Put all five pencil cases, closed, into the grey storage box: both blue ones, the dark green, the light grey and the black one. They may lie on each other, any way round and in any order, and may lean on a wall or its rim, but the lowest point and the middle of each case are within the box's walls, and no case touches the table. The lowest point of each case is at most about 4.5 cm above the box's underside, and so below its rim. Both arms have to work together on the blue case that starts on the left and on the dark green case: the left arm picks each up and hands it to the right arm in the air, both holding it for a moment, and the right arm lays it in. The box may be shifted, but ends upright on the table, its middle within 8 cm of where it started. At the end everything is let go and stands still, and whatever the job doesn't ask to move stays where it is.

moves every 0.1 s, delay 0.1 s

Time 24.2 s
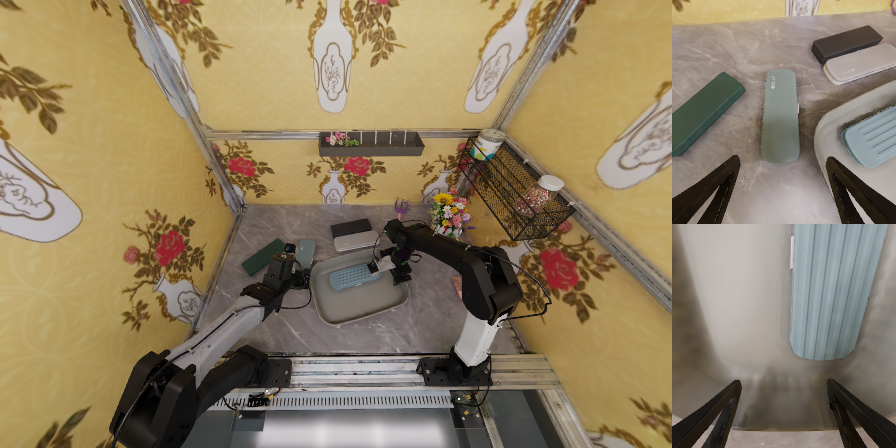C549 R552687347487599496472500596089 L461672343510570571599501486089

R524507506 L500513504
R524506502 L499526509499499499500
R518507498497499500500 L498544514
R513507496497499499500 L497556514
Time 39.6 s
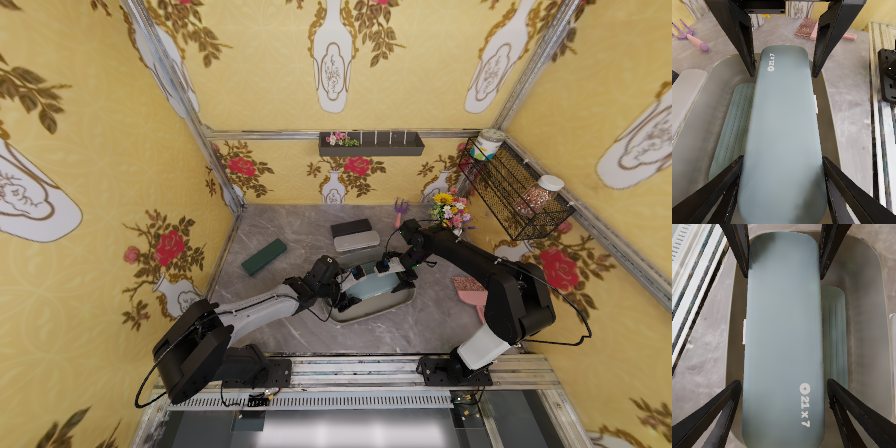C549 R544672333450585484469500595089 L516672324573564524531500405075

R498501499499501501460
R499500499499500501460
R499499500500500501460
R499499500500500501460
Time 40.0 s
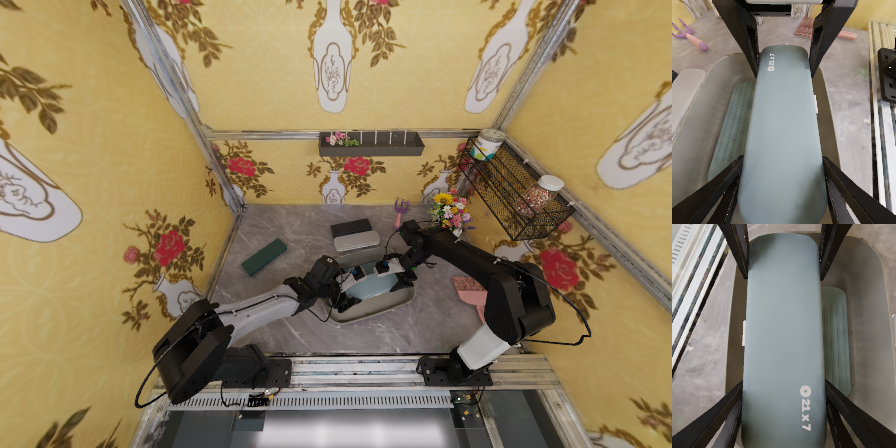C549 R544672333450585484470501595075 L516672323573565524531500405075

hold
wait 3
L500500500500500500515
L500500500500500500515
L500500500500500500514
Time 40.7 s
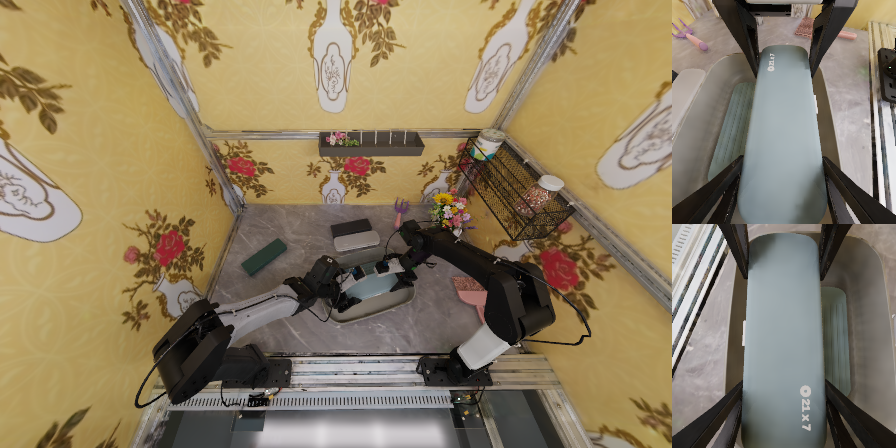C549 R543672333449584483470501595075 L516672323573564524531500405081

hold
R502501500
R502501500
R502501500
R502501501
R502501501 L493489498
L487478495
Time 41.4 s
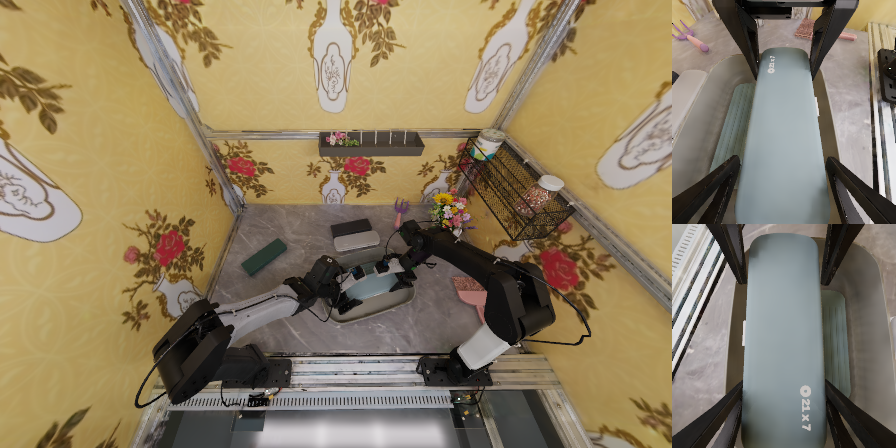C549 R543672332448584483470501595075 L516671323573564524531500405089

R502514499500499499490 L475468490
R502528497500498498490 L466463488499499501500
R502544495500497498490 L448470492498496503500
R501552498501496499490 L433479494496493504500
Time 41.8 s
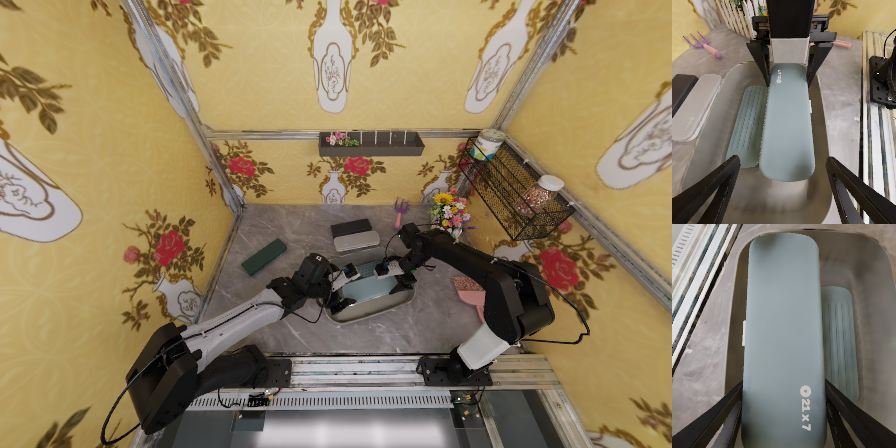C549 R543677331449584481470503595075 L508661321573562528534502406089

R499545502503496499490 L422494500494490506500
R497534507505497500490 L419505502492490506500
R496523510507497501490 L422515504491490506500
R497518509506498501490 L425518506491491505500
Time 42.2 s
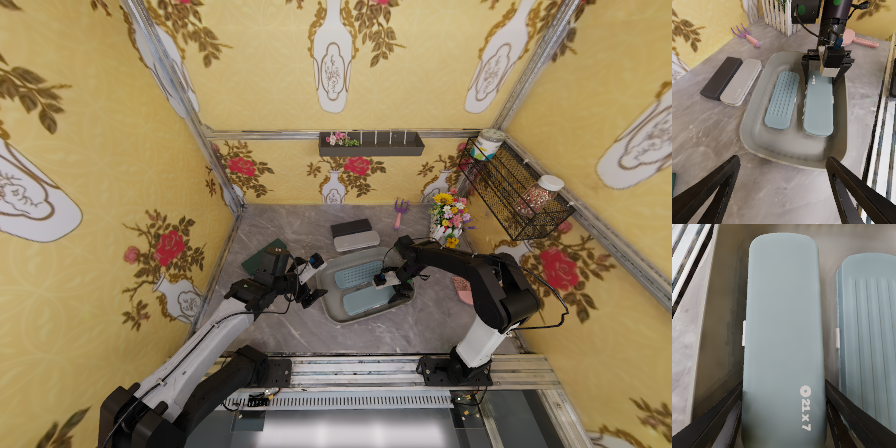C549 R544691329450584479468505595075 L482656326564565541551504414089

R498513506504498500490 L430517508493492504500
R499508504503498500490 L432516512495492503500
R499504503 L435514518497492502500
R500502501 L435512522498492502500
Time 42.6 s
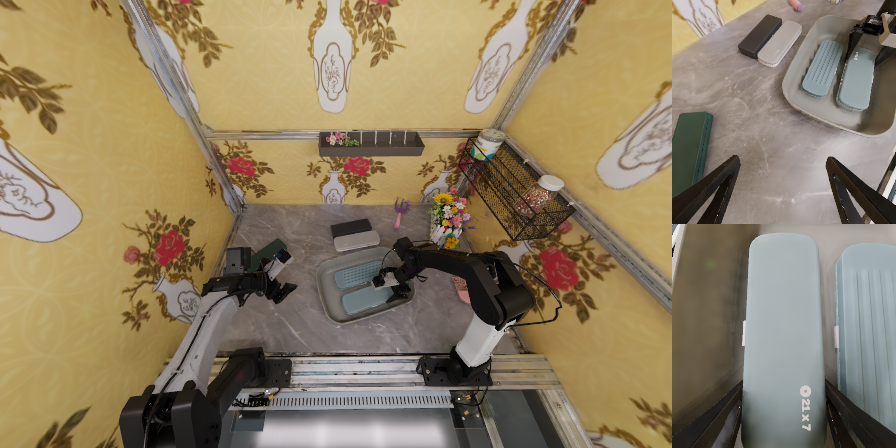C549 R543694331449584481468502595075 L455663332551572548568501426089

R500502500 L436512526499492501500
R501502499 L435513529500491501500
R501502499 L435515532501489502500
R500502499 L434516536502488502500
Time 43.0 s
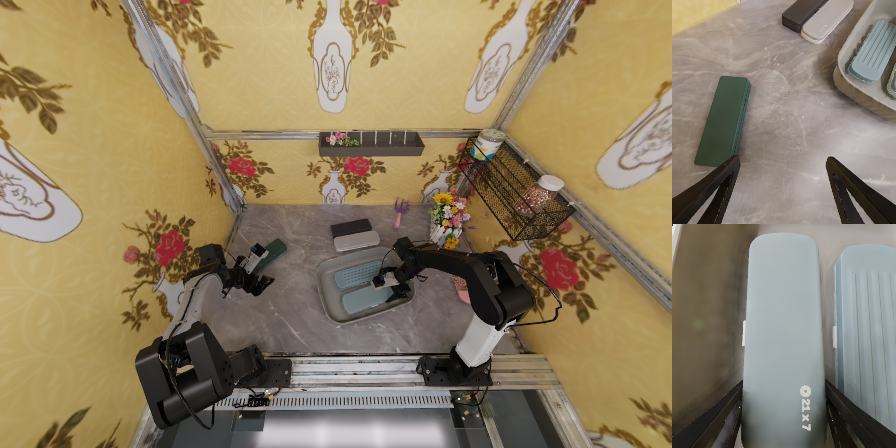C549 R543694331449584482467501594075 L432670340540576552579500438089

L435518539503488503500
L434520539502487504500
L447520533502490504500
L459518527502492503500
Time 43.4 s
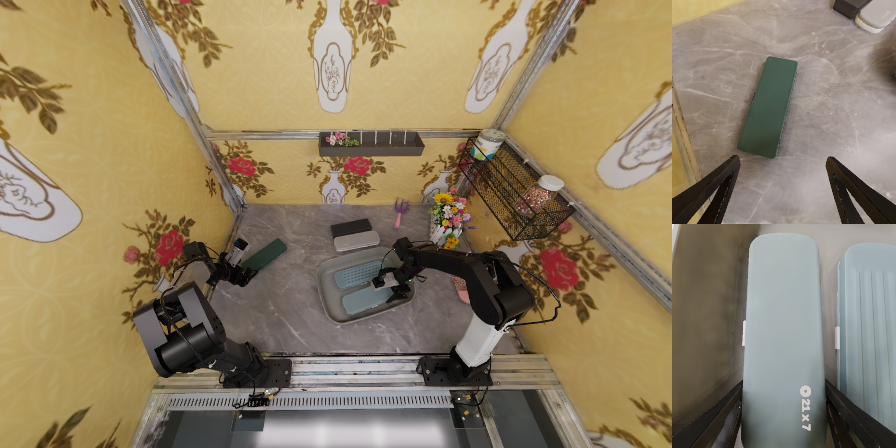C549 R543694331450585481466501594075 L412677350531576557586503450089

L476510517501495501500
L486505510
L492500505
L494500503
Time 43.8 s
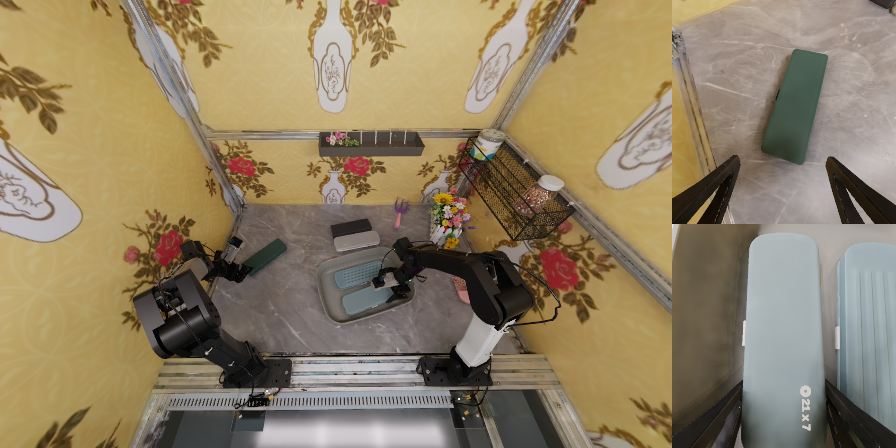C549 R543694331450585481466501594075 L405680355526576559588507453089

L496501502
L496502501
L497502500
L499503499
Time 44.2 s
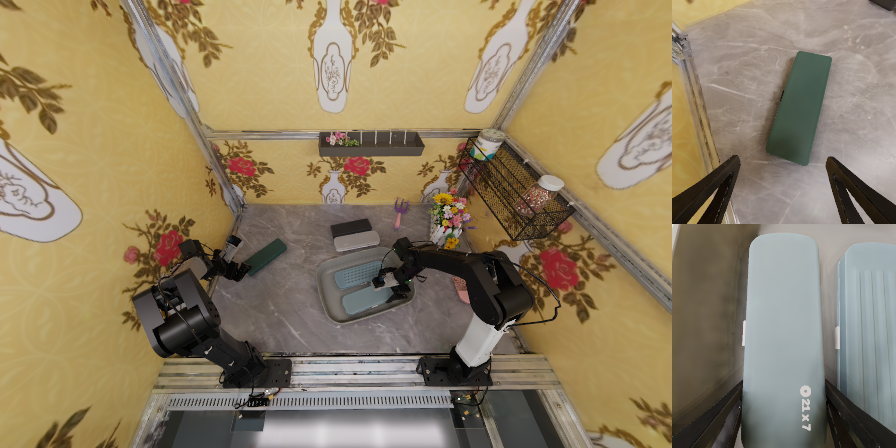C549 R543694331450585481466501594075 L404680356525576560589507454089

L501502499
L502501499
L502500499
L502500499
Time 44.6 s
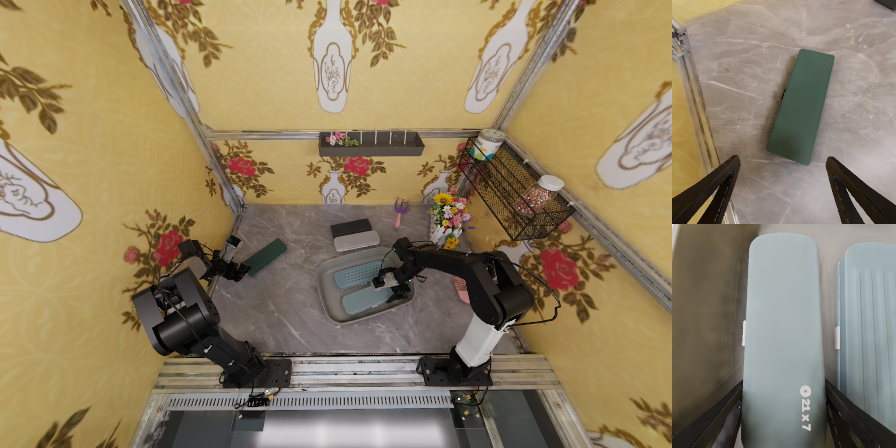C549 R543694331450585481466501594075 L403680356525576560589506455089

hold
hold
hold
hold
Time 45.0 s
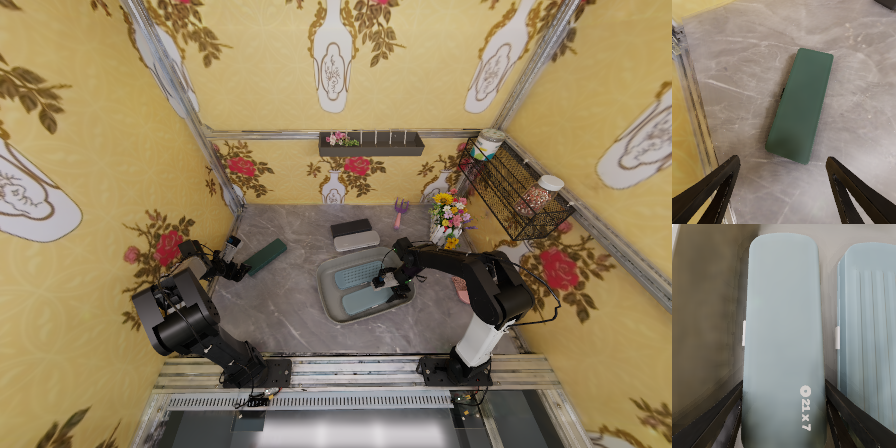C549 R543694331450585481466501594075 L404681355526577559589505455089

R500500500500500500514 L506506505498506502500
R500500500500500500510 L511512509496510503500
R500500500500500500509 L514524511494513504500
L516534510493514506500
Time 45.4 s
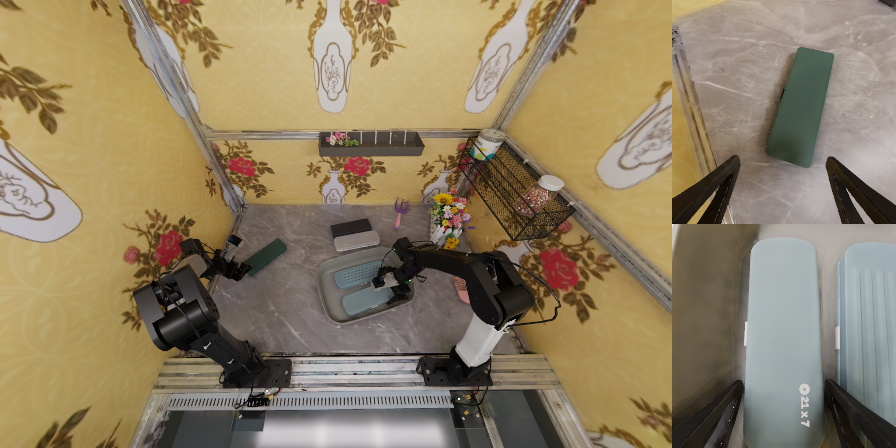C549 R543694331450585481466501594085 L404682357528577557587504451089

L510535504494510505500
L502530501497506505500
L497521501500503505500
L496518502501502505500
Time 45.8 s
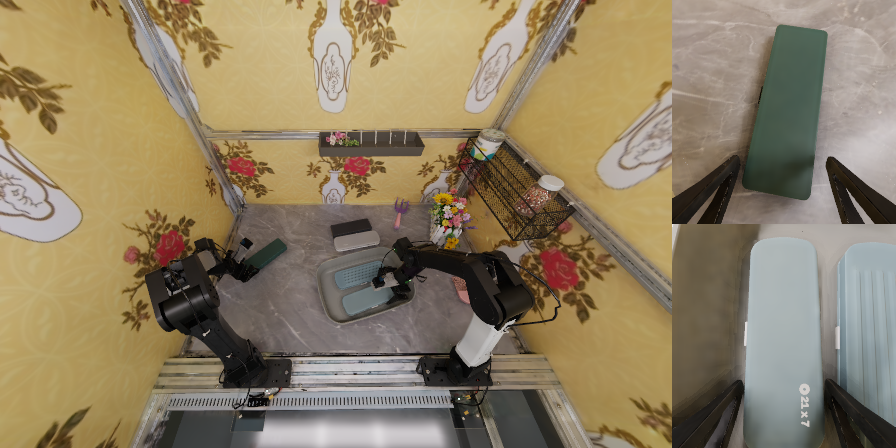C549 R543694331450585481466501594085 L409692359533581549582501443089

L498515499500502504500
L500513497499502504500
L501510495499501503500
L501509494499501503500
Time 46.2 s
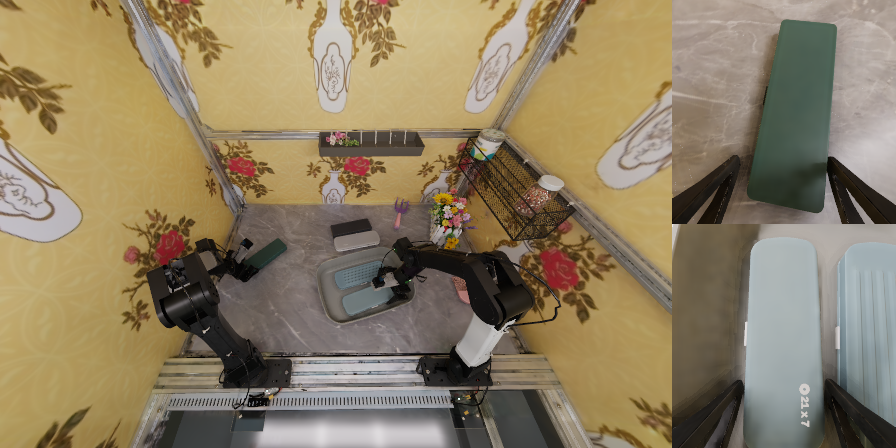C549 R543694331450585481466501594085 L408694361532580550582504442089

L502509494498501502500
L501508494498501502500
L501506496
L501505497
